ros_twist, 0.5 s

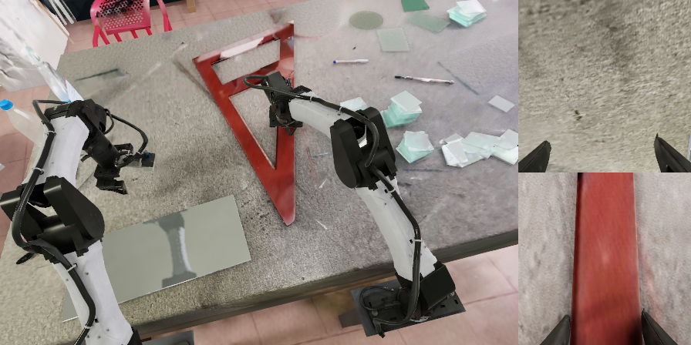R 604 -175 15, 55 -16 -82, -27 -96 0, 60. L 475 335 69, -2 1 -100, -99 16 2, 91. Camera -9 -13 700, 53 -4 -85, -21 -97 -9

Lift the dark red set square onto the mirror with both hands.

right_twist: {linear: {x: -0.027, y: 0.050, z: -0.008}, angular: {x: -0.01, y: 0.03, z: 0.45}}
right_gripper: {position: 0.020}
left_twist: {linear: {x: 0.000, y: 0.000, z: 0.000}, angular: {x: 0.00, y: 0.00, z: 0.00}}
left_gripper: {position: 0.092}
